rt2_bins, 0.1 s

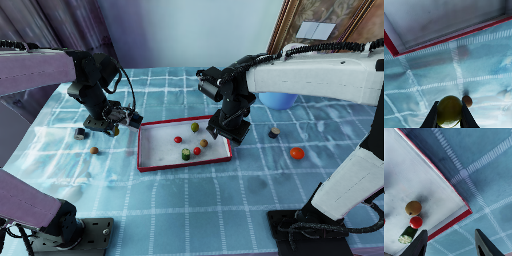R 229 -112 84, -3 -1 -100, -59 -81 2, 59. L 274 243 90, 1 -1 -100, -98 21 -1, 25. Camera -73 9 551, 61 -3 -80, -4 -100 1

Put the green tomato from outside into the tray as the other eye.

0 128 116 128 128 128 130 93 130 123 128 128 128 131 192
